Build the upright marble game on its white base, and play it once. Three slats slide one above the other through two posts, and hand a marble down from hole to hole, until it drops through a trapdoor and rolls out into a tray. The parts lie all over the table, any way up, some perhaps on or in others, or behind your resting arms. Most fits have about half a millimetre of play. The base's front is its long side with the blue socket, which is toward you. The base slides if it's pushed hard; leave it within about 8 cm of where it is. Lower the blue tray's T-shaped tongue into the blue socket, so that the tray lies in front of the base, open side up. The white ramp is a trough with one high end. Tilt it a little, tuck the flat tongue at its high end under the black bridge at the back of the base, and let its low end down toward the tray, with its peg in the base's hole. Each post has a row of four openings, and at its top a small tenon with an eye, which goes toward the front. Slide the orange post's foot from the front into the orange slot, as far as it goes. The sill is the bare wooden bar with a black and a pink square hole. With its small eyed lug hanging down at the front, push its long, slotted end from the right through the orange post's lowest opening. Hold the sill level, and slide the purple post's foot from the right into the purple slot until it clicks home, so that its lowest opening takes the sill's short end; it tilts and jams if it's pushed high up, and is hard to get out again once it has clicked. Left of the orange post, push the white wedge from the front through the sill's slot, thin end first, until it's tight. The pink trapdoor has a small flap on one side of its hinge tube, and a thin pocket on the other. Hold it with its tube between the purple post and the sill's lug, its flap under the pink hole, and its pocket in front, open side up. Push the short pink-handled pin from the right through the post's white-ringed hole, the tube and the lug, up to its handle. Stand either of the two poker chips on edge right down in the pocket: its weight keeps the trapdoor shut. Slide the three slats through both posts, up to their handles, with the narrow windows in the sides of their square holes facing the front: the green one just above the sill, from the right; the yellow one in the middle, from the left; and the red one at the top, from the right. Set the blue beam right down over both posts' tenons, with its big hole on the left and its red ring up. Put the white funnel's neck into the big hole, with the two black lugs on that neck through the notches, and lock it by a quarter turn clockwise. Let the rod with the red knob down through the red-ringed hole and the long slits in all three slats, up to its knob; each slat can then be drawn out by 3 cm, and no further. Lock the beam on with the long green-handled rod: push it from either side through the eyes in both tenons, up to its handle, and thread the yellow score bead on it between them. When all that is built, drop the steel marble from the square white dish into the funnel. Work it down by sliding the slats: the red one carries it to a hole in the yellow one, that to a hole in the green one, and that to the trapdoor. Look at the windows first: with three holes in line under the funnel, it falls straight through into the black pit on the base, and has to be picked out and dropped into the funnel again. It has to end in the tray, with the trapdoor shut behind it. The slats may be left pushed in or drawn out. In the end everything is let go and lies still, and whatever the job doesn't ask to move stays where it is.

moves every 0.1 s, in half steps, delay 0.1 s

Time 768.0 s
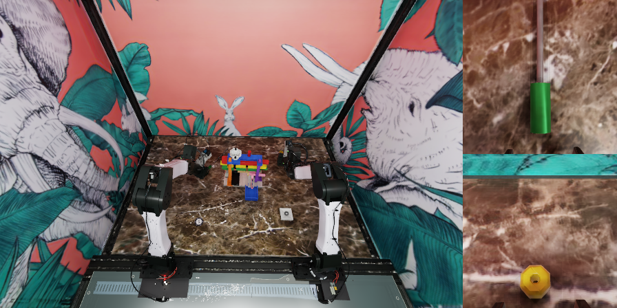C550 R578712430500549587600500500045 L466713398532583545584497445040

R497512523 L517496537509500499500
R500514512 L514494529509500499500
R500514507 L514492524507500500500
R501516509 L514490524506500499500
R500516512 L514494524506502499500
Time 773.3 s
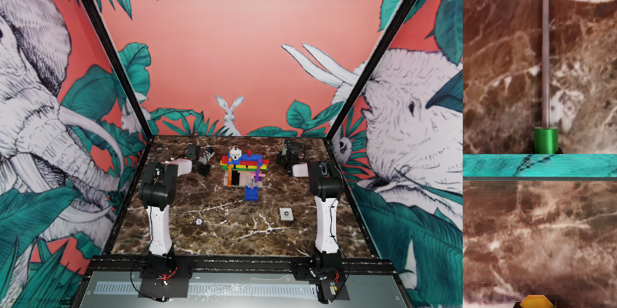C550 R578716435499550587600501501021 L470716404532581549584499445015

R501498502500500500489 L500498500500500500492
R501498502500500500489 L500498500500500500492
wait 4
R501448502 L500448500
R501400502 L500400500
R494364474496502514490 L480378493506514503490
R488330452497502527490 L458376488514530504490
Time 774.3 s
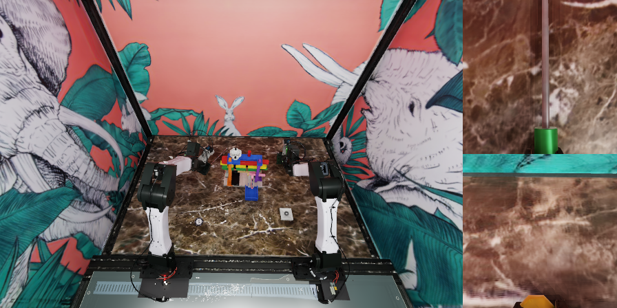C550 R578714434499552585600500501021 L469709404532582548584499445015

R488358460502504527490 L464428482508528502490
R487384443496504533490 L454450474505536504490
R485414427485506537490 L460454468505544504490
R474420404476506546490 L458432464509554504490
R462392399479506552490 L453408467515558503490
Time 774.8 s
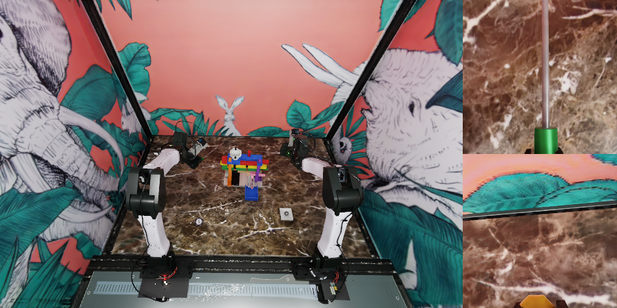C550 R576689426492552585599517499021 L459694402536581546574505433015

R446384400484506556490 L455402466520562502490
R435400397482506557490 L462412460517564502490
R424436403479506554490 L478434455513562502490
R421458409476504549490 L487450454509558499490
R430468420479504543490 L495466456505552497490
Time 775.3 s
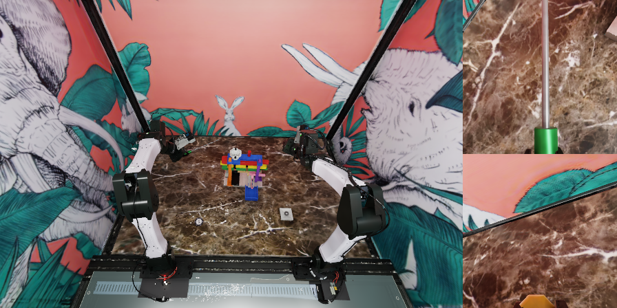C550 R567669410479552583589546494021 L446676399545578544551518416015

R437468424480506542490 L499480459502548496490
R435462425485506541490 L499492463500546496490
R435458429487506540490 L501500467500544496490
R433456430487506540490 L507504468499542494490
R432458431487506540490 L511506468500542493490
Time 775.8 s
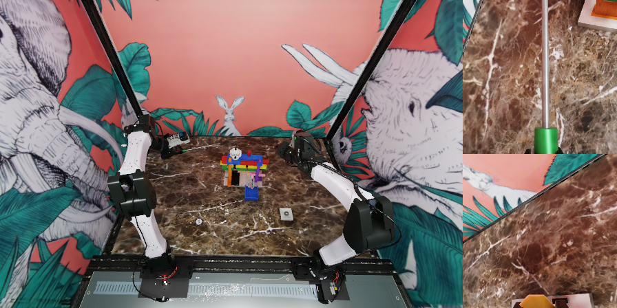C550 R554664398468554578575564487021 L443667394551578537528525407015

R434462432487508538490 L514506469500542493490
R433466430487508538490 L517510469500540493490
R434466432488508539490 L519514470500540493490
R436468435487510538490 L519516470500540493490
R437468440488512539490 L523524480499530491490
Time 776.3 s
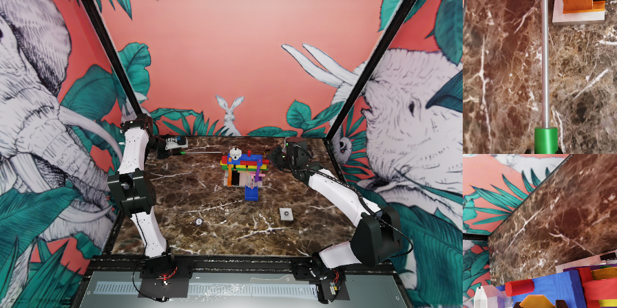C550 R539659386456551574559578481021 L443666389555579529505531405015

R434470443490512538490 L526532485497520488490
R434472446490514538490 L531538489495512487490
R456470465497512530490 L525534492495508487490
R455474471498514529490 L522518498498506489490
R449480472499514531490 L519506501500506488490
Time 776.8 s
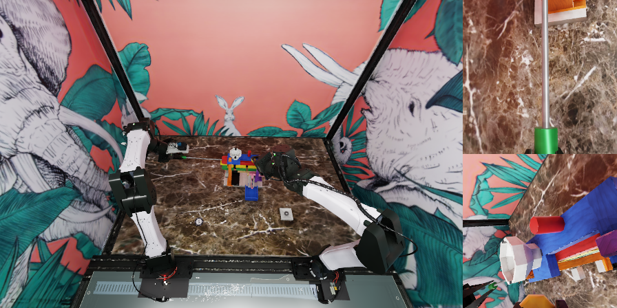C550 R525658376449549571544586472021 L444670387557579523497530405015

R432486463499512533490 L520504498500506488490
R447484473499510526490 L519504496498506489490
R451498487500512523490 L519504496497504488490
R448514494500512521490 L518504494497504488490
R436526489499510519490 L518504494497504488490
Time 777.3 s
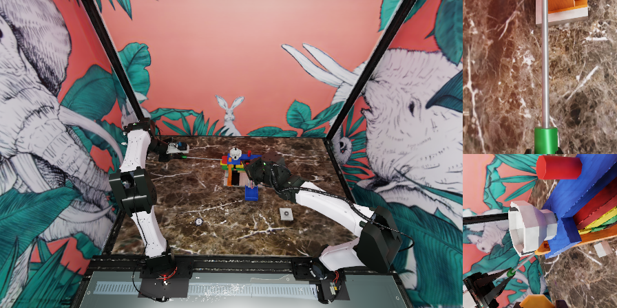C550 R513659371444543571531590469021 L444670387557579523497531405015

R448520491500508516490 L518504494497504488490
R459506497501510518490 L518504494497504488490
R468496500503510517490 L518504494497504488490
R466500497504508514490 L516504495498504489490
R469504495503508512490 L512504497498502492490
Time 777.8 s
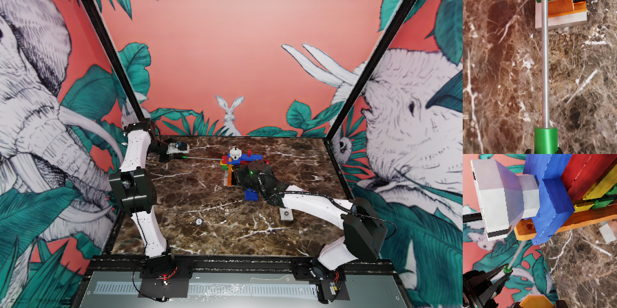C550 R503666369443541571524591466021 L445670387559578523497530405015

R475502496503506510490 L507502500
R482498497503506510490 L504502500
R485496497502506508490 L504504500
R485498495502506508490 L504504500
R483500494501506506490 L504504500
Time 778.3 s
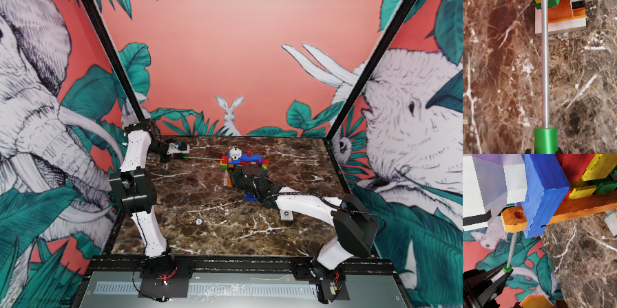C550 R498668368442539572520592466021 L446670387560576523497531405015

R483500494501504506490 L504504500
R488496495501504506490 L503504501
R495490499503504505490 L502504499
R496486498503504505490 L500504500
R498488497 L500504500
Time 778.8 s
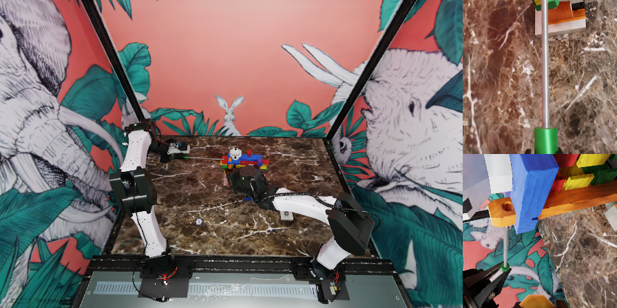C550 R496670368442538572518592466021 L446670387561576522497531405015

R498490497 L500504500
R500492496 L500504500
R500492496 L500504500
R500492496 L500504500
R500492496 L500504500
R500494496 L500504500
R500494496 L500504500
R500494496 L500504500
R500494496 L500504500
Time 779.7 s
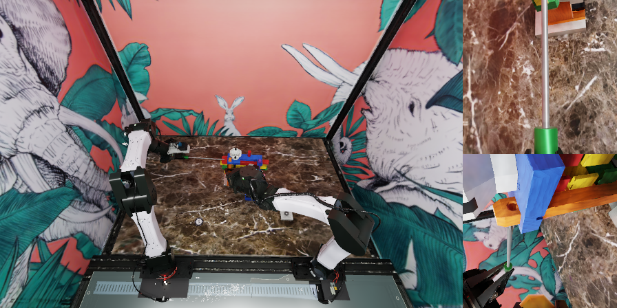C550 R496669368442537572517592466021 L446670387561576522497531405015

R500494496 L500504500
R500494496 L500504500
R501494497 L500504500
R501494497
R501494497
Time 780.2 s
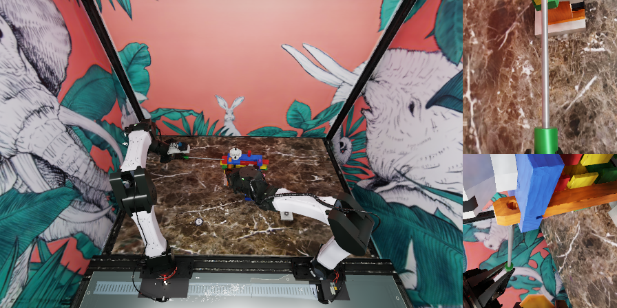C550 R496669368442537573517593466021 L446670387561576522497530405015

R501494497
R501494497
R501494497
R501494497
R500494500
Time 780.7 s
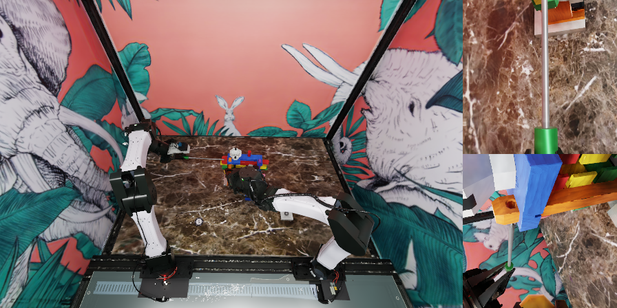C550 R496670368442537573517593466021 L446671387561576522497530405015

R500494500
R500492500
R500494500
R500494500 L505498501501502502490
R500494500 L511498503503504501490
R500494500 L514496504
R500494500 L513496506
R500494500 L514494508503504501490
R500494500 L512494509
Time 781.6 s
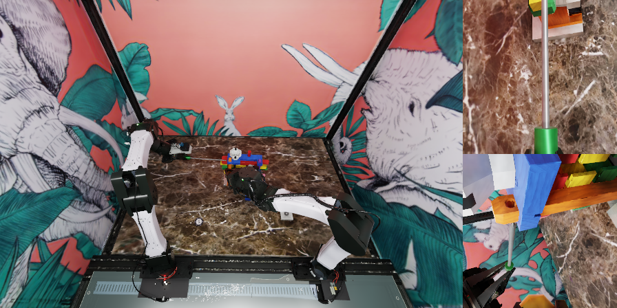C550 R496670368443537573516593466021 L449671387562576520495530405015

R500494500 L508494509
R500494500 L503494505
R500494500 L499494505
R500496500 L499496505
R500496500 L499496505
R500496500 L498496504
L498494504
L498496504
L498496504
L498494504
L498494504
L500496504
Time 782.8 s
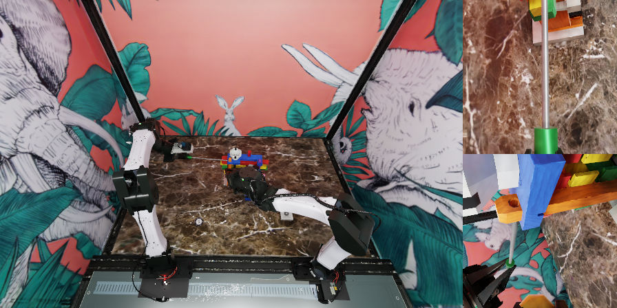C550 R496669368442537573516593466021 L450670387562576520493530405015

L499496505
L498494504
L498494504
L498496504
L498496504
L499496505
L498496504
L498494504
L498494504
L498496504
L499496505
L499496505
L499496505
L498494504
L499494505
L499494505
L498496504
L499496503
L499496503
L499496503
L499496503
L498496504
L499496503
L499496503
L499496503
L499496503
L499496503
L498496504
L498496504
L499496503
L499496503
L499496503
L499496503
L499496503
L499496503
L499498503
L499498503
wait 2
L502498503
L505498504503502501490
L505498504
L505500504
L505502504
L506502506500502500490
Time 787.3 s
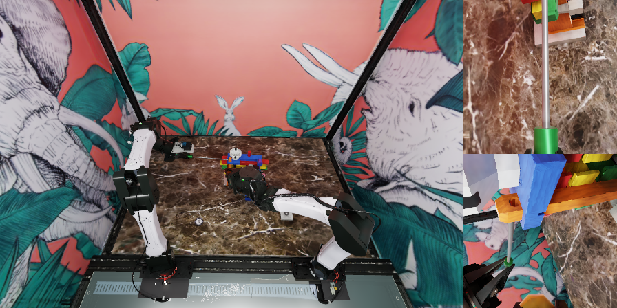C550 R496669368442537573516593466021 L451670388562576520493531405015

L508502505
L508502505
L508502502499502498490
L508502502
L509502504499502498490
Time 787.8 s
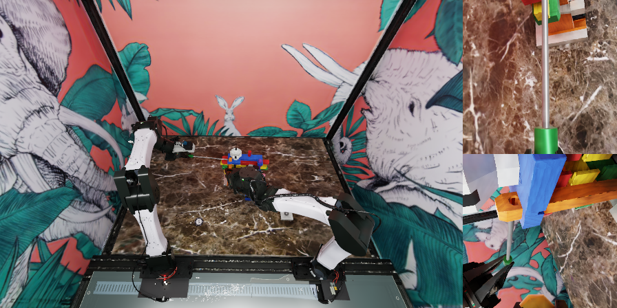C550 R496669368442537573516593466021 L452670389562576520492532405015

L508502502
L505502501
L505502501
L504502500
L504502500
L504502500
L503502501
L503502501
L503502501
L503502501
L503502501
L504502500
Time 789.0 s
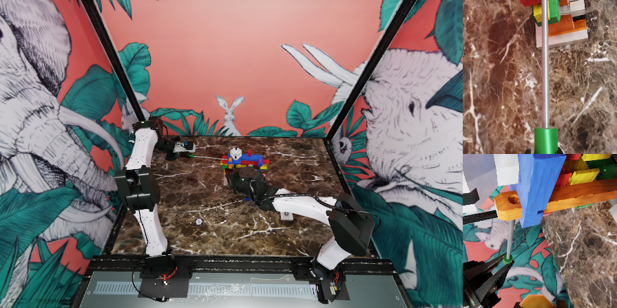C550 R496669368442537573516593466021 L453670389562576520491532405015

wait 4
R505498501498502501490 L501500502
R511498503 L504500502
R516498504497504502490 L505500501500498500490
R518498503495506503490 L508500502
R523502503494506501490 L510500501500496500490
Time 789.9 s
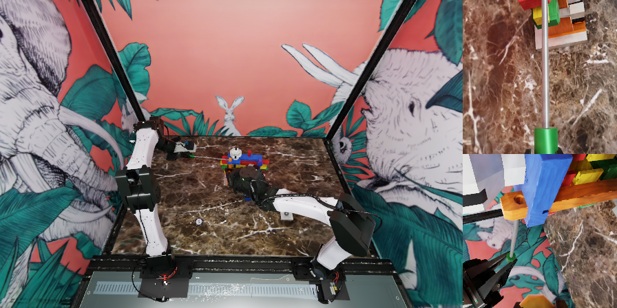C550 R496668368442536573515593467021 L453670389562576519491531405015

R524510505491508501490 L511500498
R526514505490508499490 L512500497
R528518504488508500490 L512498497503494501490
R500500500500500500490 L500500500500500500490
R500500500500500500490 L500500500500500500490
